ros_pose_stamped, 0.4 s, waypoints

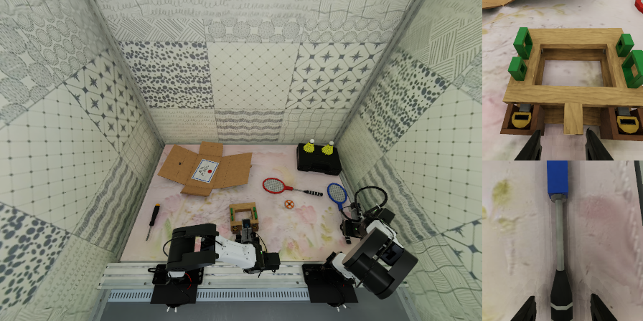R 180 -452 21, 37 -5 -93, -16 -99 -1, 47. L 156 36 40, 81 12 -58, 12 -99 -4, 37. Camera -94 53 859, 63 0 -77, 0 -100 0
right_pose: {position: {x: 0.1797, y: -0.4521, z: 0.0206}, orientation: {x: 0.978, y: -0.080, z: 0.192, w: 0.011}}
right_gripper: {position: 0.0470}
left_pose: {position: {x: 0.1565, y: 0.0360, z: 0.0400}, orientation: {x: -0.887, y: -0.044, z: -0.458, w: 0.047}}
left_gripper: {position: 0.0374}

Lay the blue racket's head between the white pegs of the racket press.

right_pose: {position: {x: 0.1805, y: -0.4526, z: 0.0175}, orientation: {x: 0.979, y: -0.075, z: 0.188, w: 0.015}}
right_gripper: {position: 0.0459}
left_pose: {position: {x: 0.1580, y: 0.0310, z: 0.0371}, orientation: {x: -0.891, y: -0.048, z: -0.450, w: 0.038}}
left_gripper: {position: 0.0384}
